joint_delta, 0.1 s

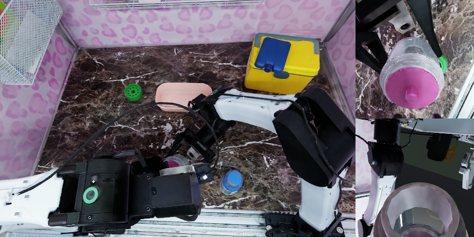R joints 42 117 76 -67 -80 62, 138 40 153, -70 70 -16, -69 -71 -14, 66. L joints -84 77 77 -79 -23 -5, 93 64 225, 40 -14 -91, -90 -26 -35, 26. Camera -4 -8 699, 46 9 -88, 4 -100 -8

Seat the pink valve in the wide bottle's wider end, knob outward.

R500499501508509503459 L499491505499493496501
